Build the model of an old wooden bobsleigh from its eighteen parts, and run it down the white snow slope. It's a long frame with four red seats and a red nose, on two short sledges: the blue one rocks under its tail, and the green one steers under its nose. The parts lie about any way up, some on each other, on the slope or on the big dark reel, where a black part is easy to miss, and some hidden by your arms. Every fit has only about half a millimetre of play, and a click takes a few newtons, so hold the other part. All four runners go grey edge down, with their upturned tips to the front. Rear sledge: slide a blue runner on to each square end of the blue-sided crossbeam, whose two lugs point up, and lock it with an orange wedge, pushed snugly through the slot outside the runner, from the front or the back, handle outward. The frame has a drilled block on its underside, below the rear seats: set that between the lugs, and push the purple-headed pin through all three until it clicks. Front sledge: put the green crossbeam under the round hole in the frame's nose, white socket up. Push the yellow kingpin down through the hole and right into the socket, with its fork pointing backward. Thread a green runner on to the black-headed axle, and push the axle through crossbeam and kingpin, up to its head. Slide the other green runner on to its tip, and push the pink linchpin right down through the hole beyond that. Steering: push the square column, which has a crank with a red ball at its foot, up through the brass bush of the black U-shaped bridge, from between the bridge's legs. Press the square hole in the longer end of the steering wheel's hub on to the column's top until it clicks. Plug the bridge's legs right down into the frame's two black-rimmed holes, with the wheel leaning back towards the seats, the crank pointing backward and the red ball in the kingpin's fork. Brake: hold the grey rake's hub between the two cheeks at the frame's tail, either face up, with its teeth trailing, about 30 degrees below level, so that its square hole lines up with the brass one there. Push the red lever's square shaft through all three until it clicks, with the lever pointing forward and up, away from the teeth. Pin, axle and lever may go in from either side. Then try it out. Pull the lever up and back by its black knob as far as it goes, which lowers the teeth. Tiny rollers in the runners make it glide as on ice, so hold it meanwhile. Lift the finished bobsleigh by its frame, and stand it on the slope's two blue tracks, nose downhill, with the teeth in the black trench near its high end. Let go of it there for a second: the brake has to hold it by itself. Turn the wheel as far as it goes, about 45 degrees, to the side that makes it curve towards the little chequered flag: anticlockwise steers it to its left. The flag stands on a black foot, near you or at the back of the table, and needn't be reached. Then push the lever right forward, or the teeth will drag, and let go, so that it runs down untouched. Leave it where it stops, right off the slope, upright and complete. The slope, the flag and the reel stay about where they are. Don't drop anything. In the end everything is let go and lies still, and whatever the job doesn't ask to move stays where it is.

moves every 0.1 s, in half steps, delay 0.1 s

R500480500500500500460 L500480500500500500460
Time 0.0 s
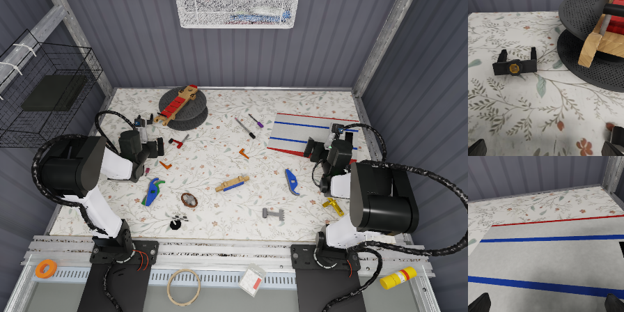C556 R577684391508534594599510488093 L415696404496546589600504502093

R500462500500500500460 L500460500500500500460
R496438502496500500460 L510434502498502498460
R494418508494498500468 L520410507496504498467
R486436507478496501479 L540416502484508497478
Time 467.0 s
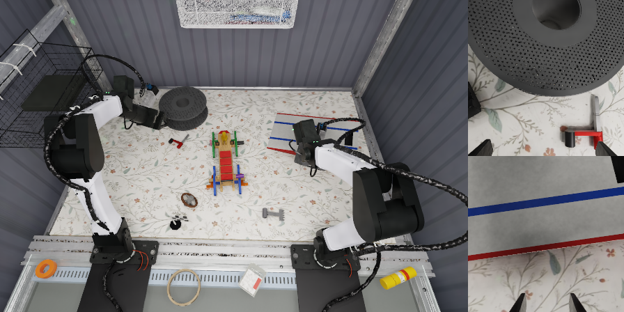C556 R570691376537580547588487454035 L425686417534582546590486459083

R566488453521558487500 L433464533519454515500
R566490455523556487500 L431466533519452515500
R564492453525556485500 L429468531521452515500
R564496453527554485500 L427474531523452515500
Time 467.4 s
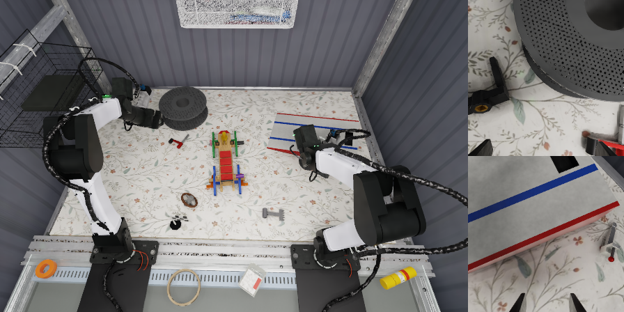C556 R577692370551575542573489432035 L418688419520584551597491477083

R562498455529554483500 L425478531525452515500
R562504457531550483500 L429480533527452513500
R560506463533548480500 L432480537527454513500
R547502476525534483500 L448472534525466511500
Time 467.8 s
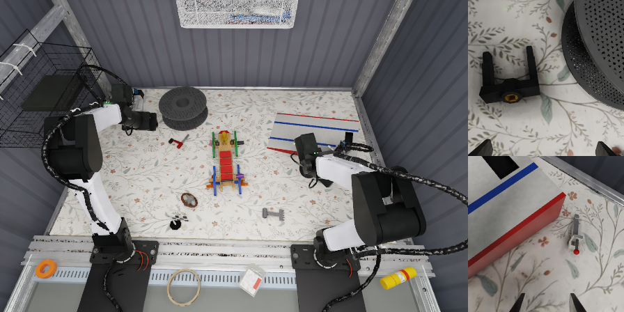C556 R584694364564568536554494416035 L410693419507583555600495495083

R540504488519524485500 L456478538523474511500
R536504496517518487500 L464488536520480509500
R536508494513514487500 L465498534516482509500
R532508495509512488500 L467504530514484509500
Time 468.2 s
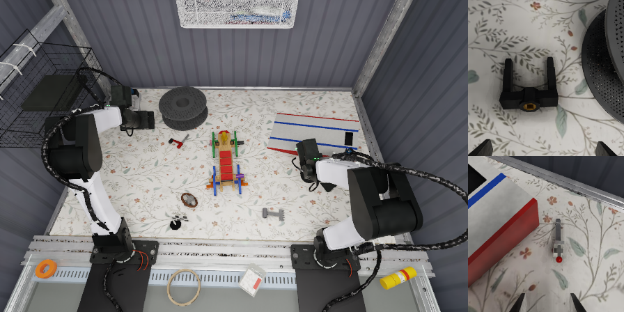C556 R589697362570563534544500410035 L406693422500580560600496505083

R526502497508508490500 L471498527512486509500
R524500499506506490500 L473494527512488507500
R524502497504504490500 L475492527512488507500
R524506495501502488500 L477492527512490507500
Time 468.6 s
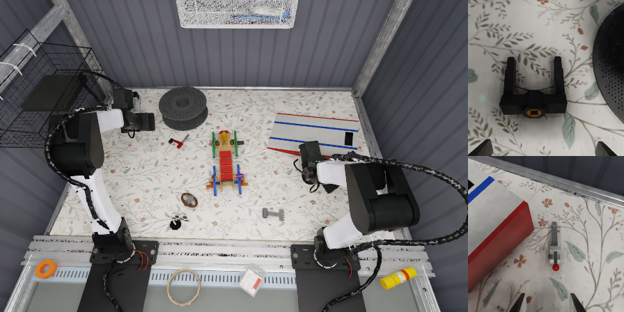C556 R591699363571561534540503409035 L405697423498580560600497507083

R522506495499502488500 L477492527512490507500
R520502495500502490500 L479488527512492509500
R516496495500502490500 L479484525512492509500
R514494493498500490500 L479480523512492509500
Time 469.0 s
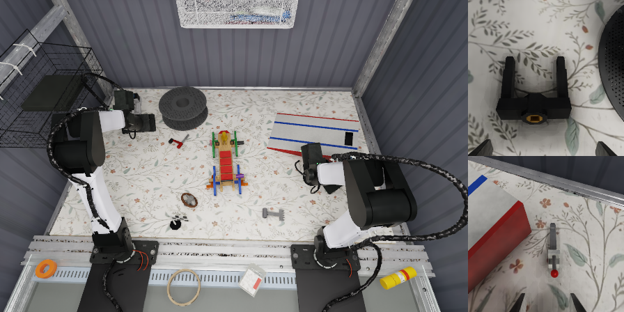C556 R593701363572561534540504408035 L405700424498580560600496508083

R512494491496500490500 L479476521512492507500
R512496489496500490500 L481476521512492507500
R511496487496502490500 L481478519512492507500
R512496489498502492500 L481478519512492507500
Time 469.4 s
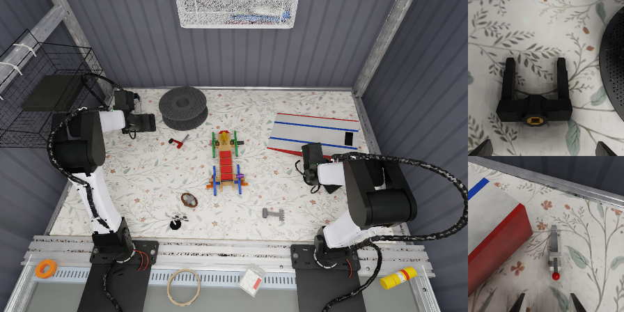C556 R593701363572560534540504408035 L405700425498580560600497508083

R510494494498502494500 L483480517510492508500
R506496498 L486484511506494506500
R502496500 L492488506504496504500
L496492504
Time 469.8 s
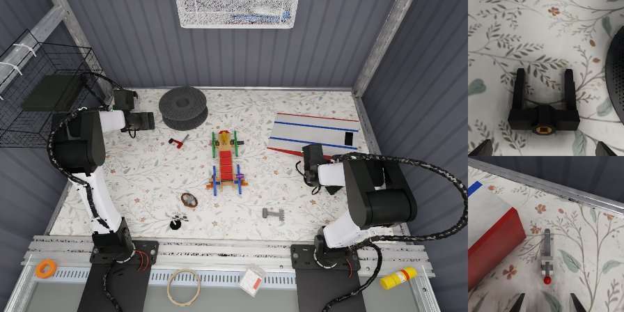C556 R595700362574558533539501408035 L403698426493577563599499511083

L498492504
L500494502
L502494502
L502494502
L502494502
L502496502
L502494502
L502496502
L502494502
L502494502
L502496502
R506502506 L502502508502502498500
R516508509502498498500 L505510516
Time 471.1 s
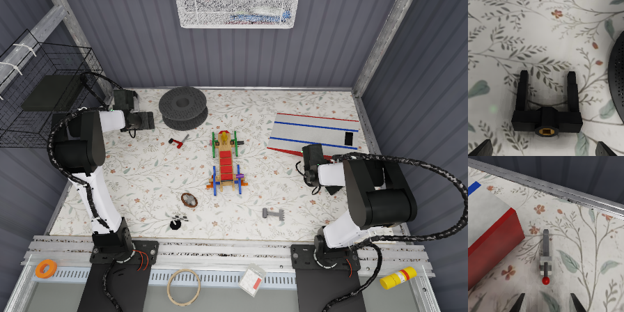C556 R595700362575558532539501408035 L402698427492577563599500512083

R517506511 L505512518
R508510510 L503514516
R506516506 L505524514
R510522504 L505530514500502498500
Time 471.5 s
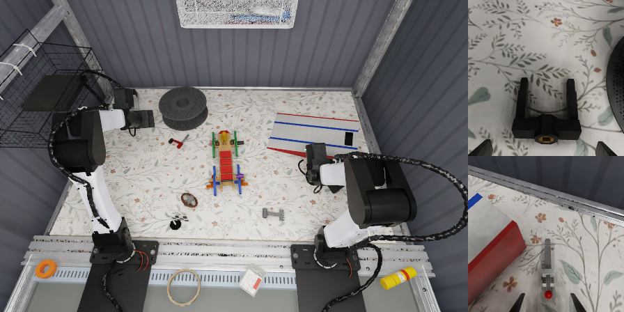C556 R597699363576556533539502408035 L402697428492576565599500512083

R510522502 L503528514
R508522504 L503526514
R506522506 L503526516
R506522504 L503522516
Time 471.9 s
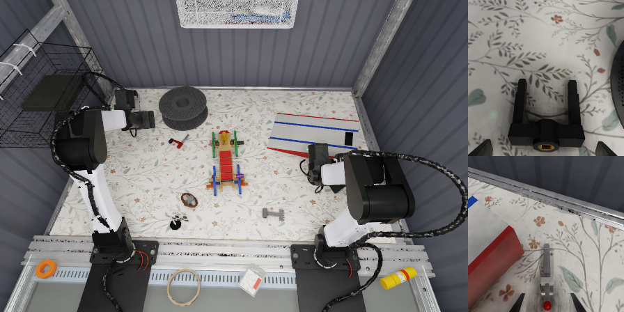C556 R599700364576556533539501408035 L402699430492576565599500512083

R506524504 L503526516
R506524506 L503528514
R504522506 L503524512
R502520504 L502522508
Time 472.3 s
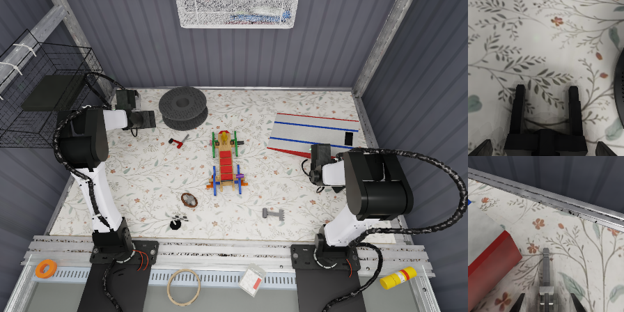C556 R601702365577556532538501408035 L402701431492576565599500512083

R498518502 L504518508
R498516500 L504516508
R496518498 L504518506
R496518498 L504518504
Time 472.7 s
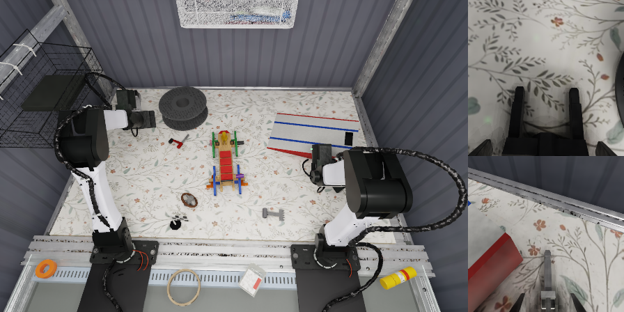C556 R601702365576556533539501408035 L402701432492575565599500512083

R496514498 L504516502
R498508500 L504508502
hold
hold
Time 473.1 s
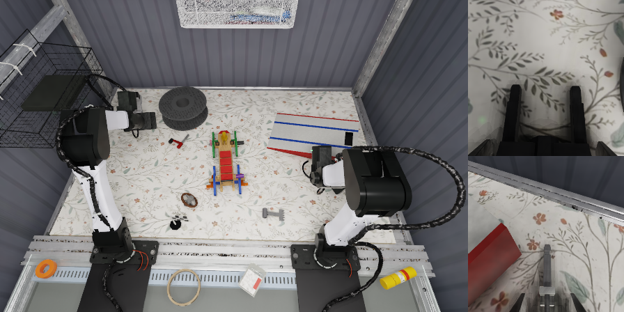C556 R601704365575557533540501408035 L402704432493576564599500512083

hold
hold
hold
hold
R500500500498502500465 L500502500500502500460
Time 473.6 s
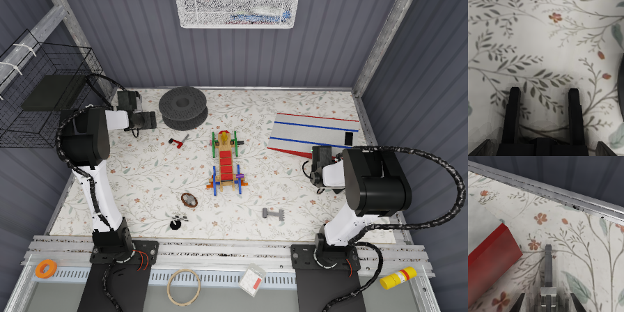C556 R601704365575557534540502408035 L402703432493576565599499511083

R500500500498502500465 L500502500500500500460
R500500500498502500487 L500502500498500500460
R500498500498500500491 L498500500498500500460
R500498500500500500491 L498502498498500500460
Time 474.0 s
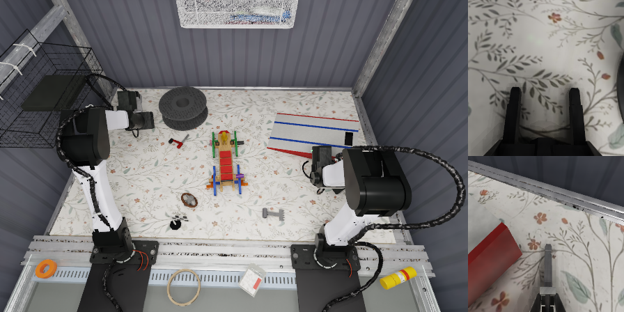C556 R601704365575557534540501408010 L402703432494576565599499511064

R500498500500500500491 L500502496498500500460
L500502496
L500502496
L500502496
L500502496
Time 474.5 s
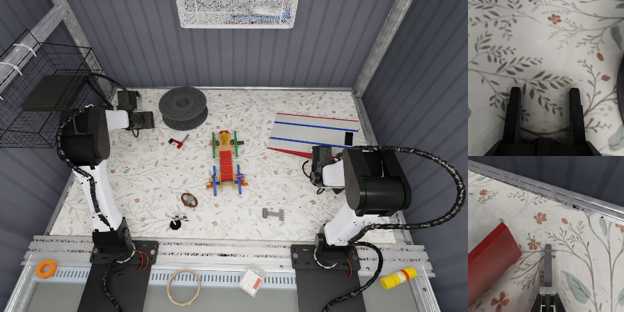C556 R601704365575557533540501408010 L402703433494576565599499511064

hold
hold
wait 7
R500482500 L500484496
R500464500 L500466496
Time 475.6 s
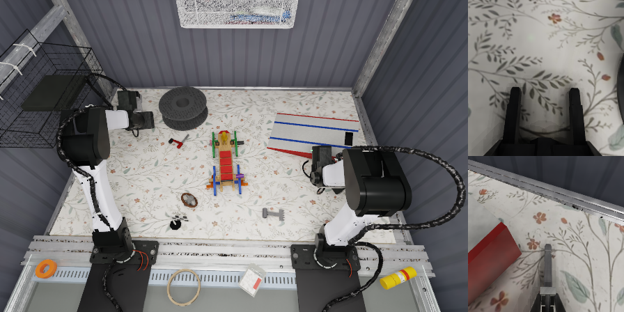C556 R601704365575558533540501408010 L402703433494576565599499511064

R496436510 L506436500498502500490
R493416522502496500491 L510406504500504500490
R489404527500492502491 L516372505504510502490
R485402519496490504491 L522352505506514502490
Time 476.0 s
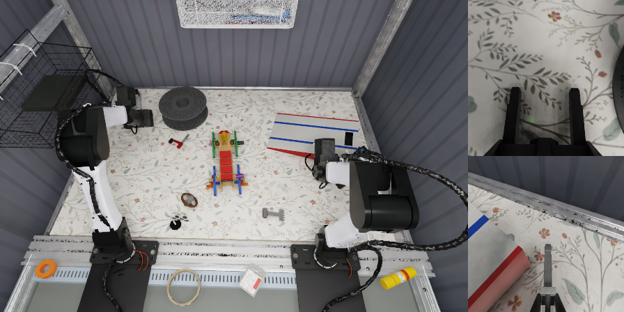C556 R601693367575557535540503409010 L402699432494579561599499511064

R467430526492476510491 L540372494502528504490
R450458534489464515491 L555404483496540506490
R432492545487454517491 L571444473490550506490
R422504556491448516491 L581466468486554507490
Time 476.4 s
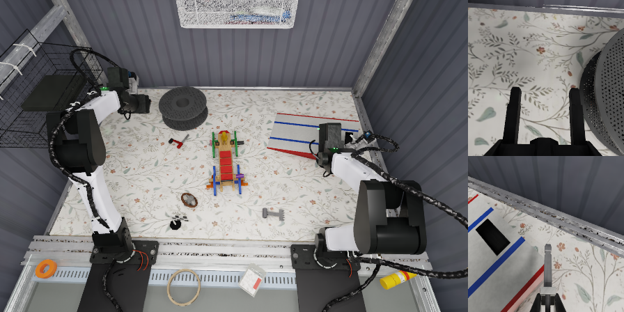C556 R598681370570558540546506411010 L405682433498578563600500504064

R417504566497446516491 L583470470490558506490
R415500572503444516491 L581468472494558506490
R411494578509444516491 L579470472498558504490
R408492582511442516491 L579472472498560502490
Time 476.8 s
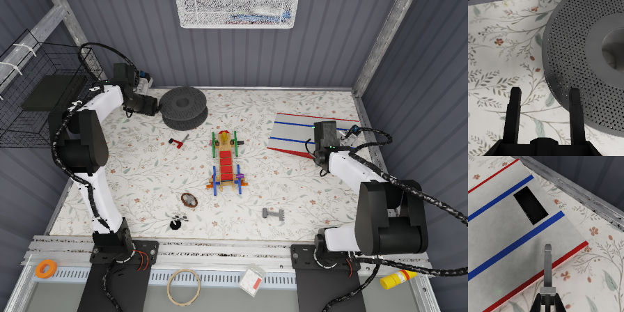C556 R588684375555567550564505424010 L415681429511584554598501479064

R404490582515440515491 L579472472500560500490
R402486583517440513491 L579472472502558500490
R397482579521440513491 L577480470502558498490
R395480573521440511491 L577484466502558498490
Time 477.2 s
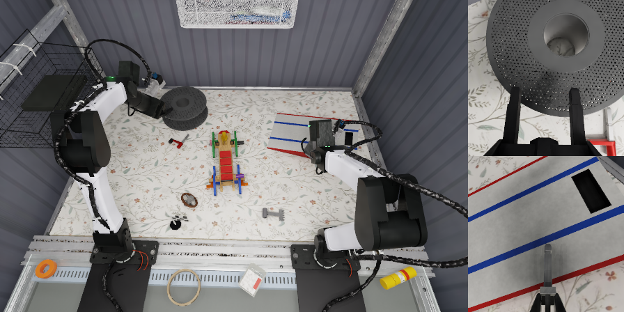C556 R575686384532571563582511445010 L426679424525586545587500451064

R393476569523438511491 L575484467504558496490
R391476563525438511491 L575484467504556494490
R390474557527438511491 L573486467504556492490
R390472551528438509491 L572484465506554492490
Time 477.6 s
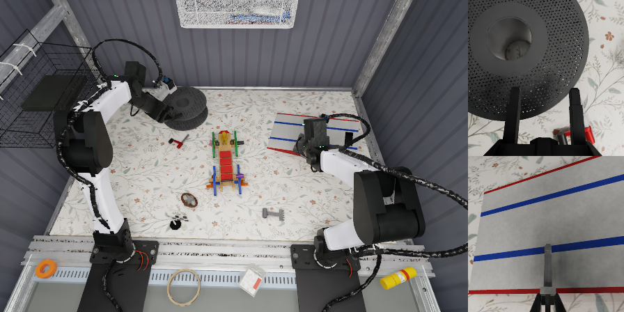C556 R564686389514570570592517465010 L434679419535586537575498434064

R392472543528438507491 L570488463504554490490
R393474535528438507491 L570490461503554488490
R393474527528438507491 L570488461503552488490
R395474521530438507491 L568490459503552486490
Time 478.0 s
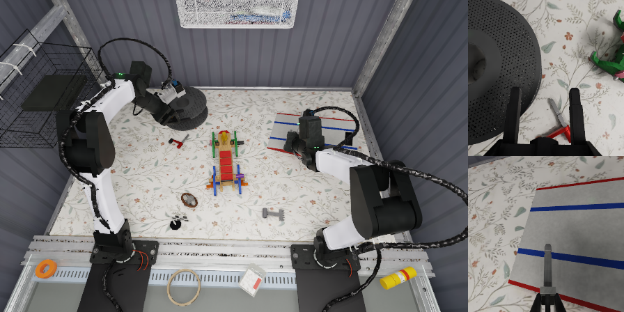C556 R549685395489564576597523495010 L444676414546584528555497416064

R393470515532438505491 L568492457503552486490
R394468511534440504491 L566492455503550484490
R394464505536440504491 L564488455503548482490
R398462501536440506491 L562486455503548482490
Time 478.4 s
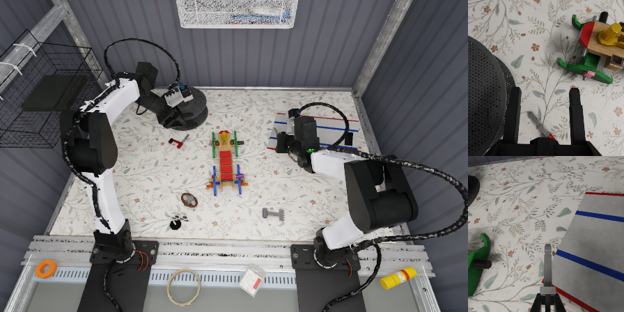C556 R536684396468557576595524521010 L451675408555582518535497406064

R400462495538440506491 L562484455503548480490
R401462490538440506491 L560484453503546480490
R403460482540440506491 L560484449503546478490
R405460478540440506491 L558484449503544476490
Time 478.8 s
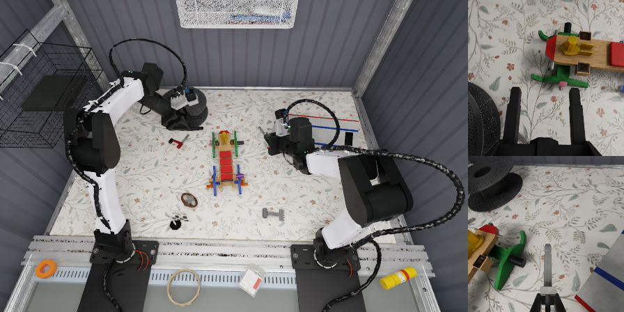C556 R524682395449548571586523546010 L458673403562578508516498401064

R409458472542442506491 L558480449503544476490
R410460466544442506491 L556480449503542474490
R414462462544442506491 L554478448503542474490
R418462458544442506491 L554478446503540472490
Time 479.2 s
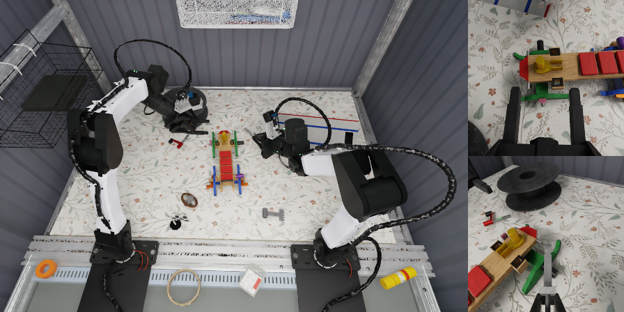C556 R513679391432539562572517568010 L464671397568573498497500400064

R422462453544444508491 L552476448503538472490
R426464449546444508491 L554476448503536472490
R434468449544446508491 L552478450503534472490
R440470449542450508491 L552478452501532472490
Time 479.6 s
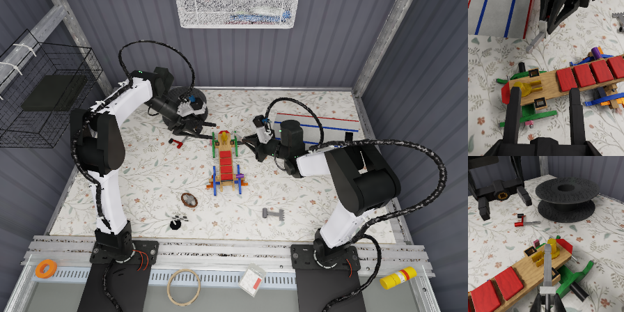C556 R504676387419529550554507584010 L470669392573567489481505402064

R456472460534462508491 L540482462499522478490
R464476464528470509491 L539490466497518480490
R473482469524476507491 L537494470495512482490
R475486471520478505491 L539496470495512484490
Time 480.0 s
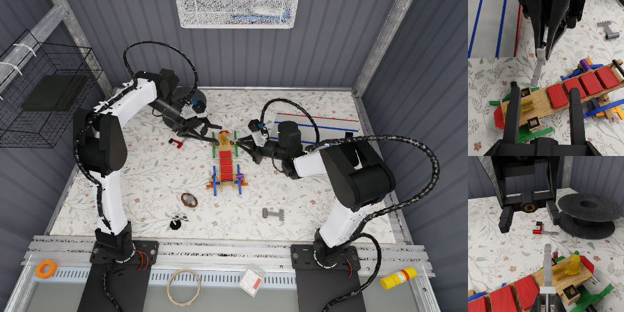C556 R499674383412522541542498591010 L475667388576563484472509405064

R477488473518480505491 L537500472495510486490
R481490477516482505491 L529498477495508486490
R483492481514484505491 L525498479493506488490
R485494483512486503491 L525498479493504488490
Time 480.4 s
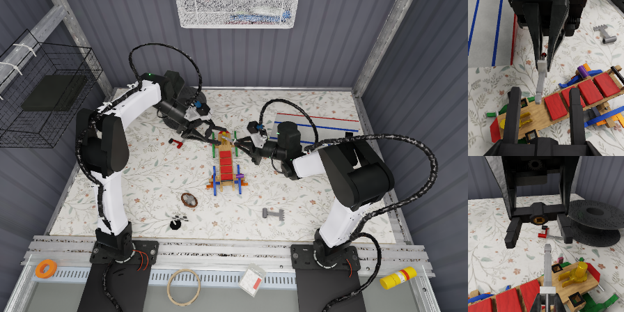C556 R498673381410520538537495593010 L478667386576562482469511406064

R487494483510488504491 L529500477491504488490
R487492485510490504491 L531500475491504488490
R489494486508492504491 L525494479491502488490
R492496490506494504491 L519492481494502490490
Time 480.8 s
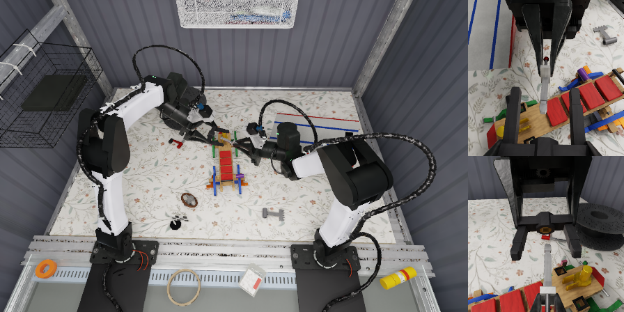C556 R497673380408519535535493593010 L480669385577561481468511406064

R496494496504496502491 L513490483494502490490
R498496500 L513488481494502490490
L513488481494502490490
L513490481494502490490
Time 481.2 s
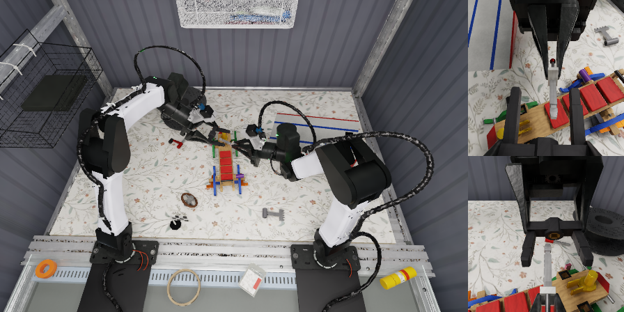C556 R496673379407517533532491594010 L481669385577561481468511406064

L511488483496504492490
L507486488498502494490
L504486494
L500490496
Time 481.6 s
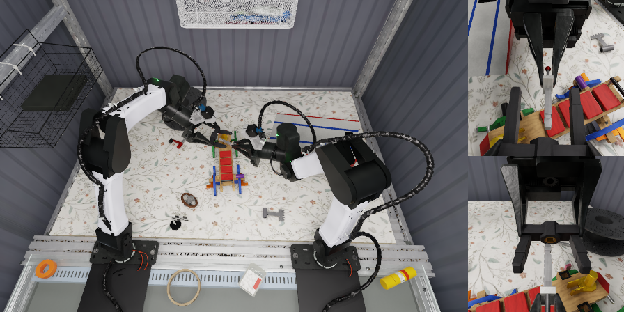C556 R496673379407517533532491594010 L483668384579558479468509406064

L498496498
hold
L498504498
L498504498
L498504498
L498504498
L498504500
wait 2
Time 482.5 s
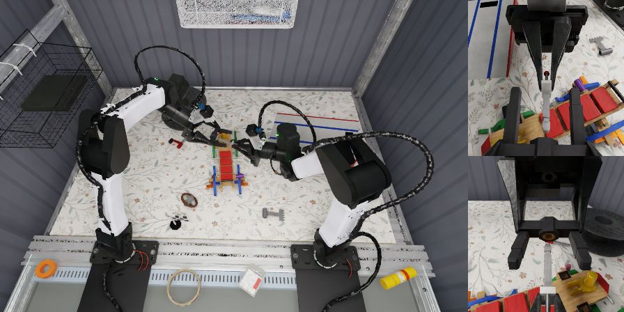C556 R496672379407517533532491594010 L483667383579557479468510406064

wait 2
L498502502498500498490
L496502502496498496490
L502502500
L510504496496502496490
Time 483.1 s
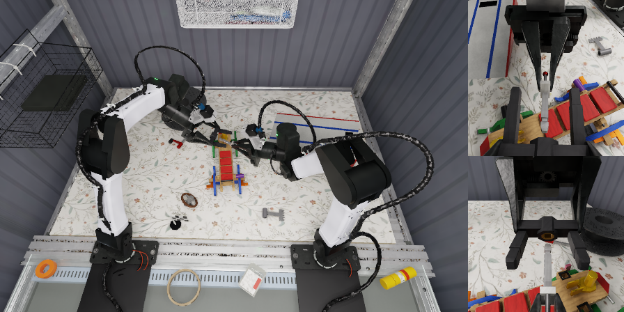C556 R496673379407517533532491594010 L483667383579557478468509406064

L512502495
L512502499
L510502500
L510502500
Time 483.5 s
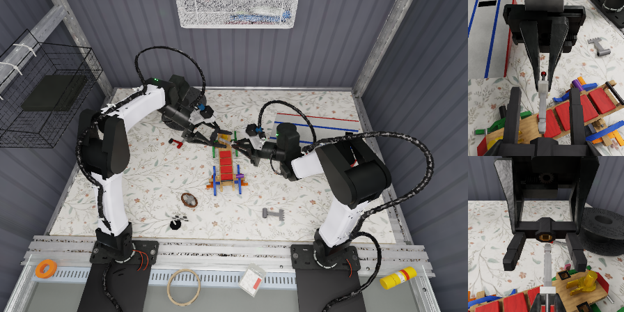C556 R496673379407517533532491594010 L483668382579557478468508406064

L508502502
L508502502
L508502502
L508502502
L506502502
L504504502
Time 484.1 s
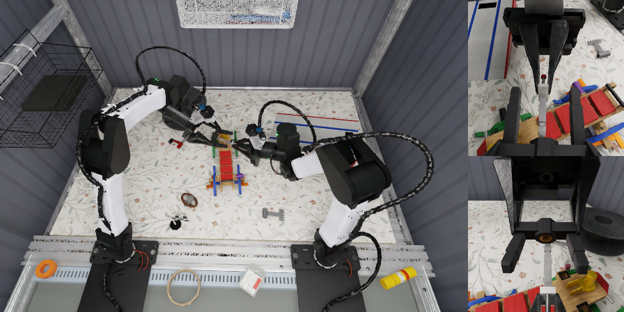C556 R496673379407517533532491594010 L484667382580556478467509406064

L502506502
L502506500
L500506500
L500506500
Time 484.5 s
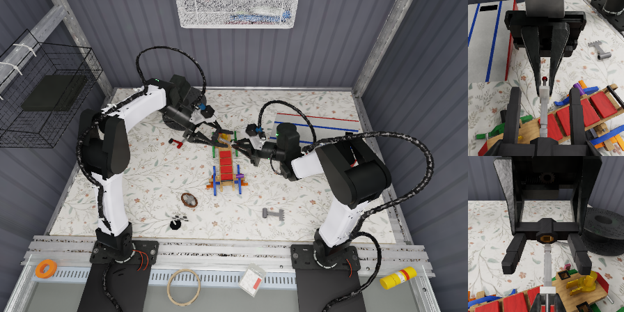C556 R496673379407517533532491594010 L484667382580555478467509406064

L500506500
L500504502
L500504500
hold
hold
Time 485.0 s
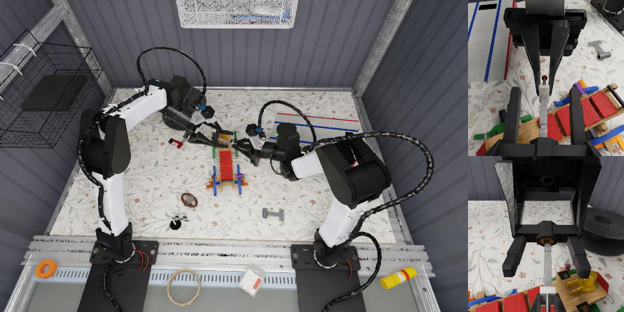C556 R496673379407517533532491594010 L484668382580555477467508406064

hold
hold
hold
hold
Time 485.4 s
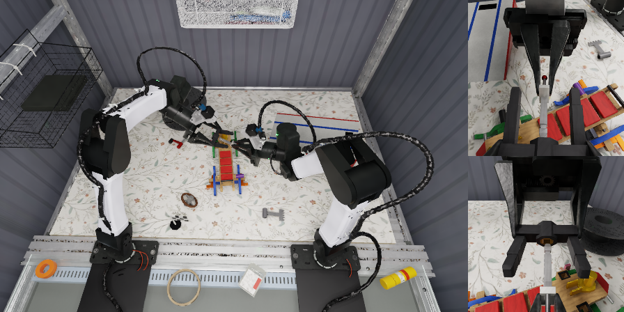C556 R496673379407517533532491594010 L484668382580555477467508406064

hold
hold
hold
hold
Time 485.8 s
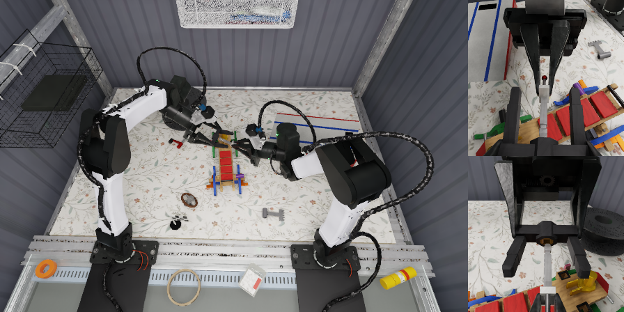C556 R496673379407517533532491594010 L484668382580555477467508406064

hold
hold
L498500504
L494502506500498500490
L494502506
L496502506
L496502504
L496502504
L496502506
L496502504
L498502504
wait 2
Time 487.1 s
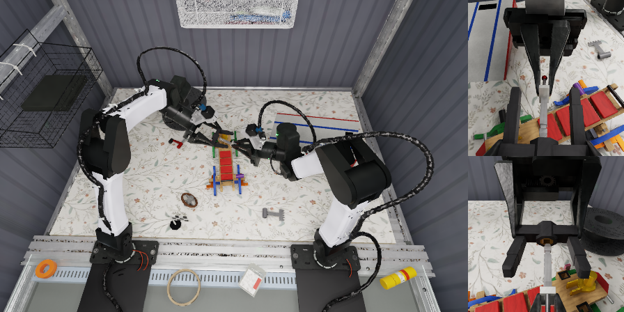C556 R496673379407517533532491594010 L484668382580555477467508406064

hold
hold
hold
hold
